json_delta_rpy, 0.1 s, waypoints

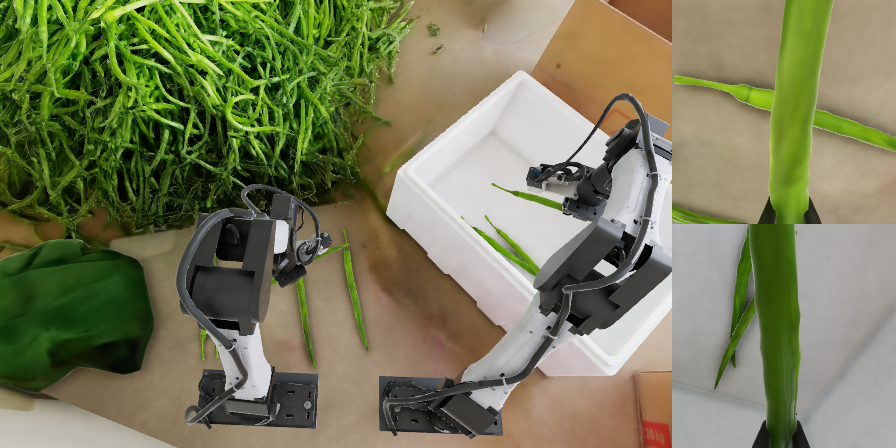R 390 -437 248, 6 -5 -100, 93 -36 8, 10. L 277 154 96, -2 1 -100, -84 -54 2, 12. Camera 46 23 1030, 35 2 -94, 3 -100 -1

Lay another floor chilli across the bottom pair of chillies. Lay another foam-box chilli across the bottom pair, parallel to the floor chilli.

{"right": {"position": {"x": -17.4, "y": 30.4, "z": 17.3}, "rotation": {"roll": 1.1, "pitch": 1.6, "yaw": 1.8}, "grip": 0.06}, "left": {"position": {"x": 18.3, "y": -35.5, "z": -16.3}, "rotation": {"roll": 0.0, "pitch": -0.3, "yaw": -13.2}, "grip": 0.11}}
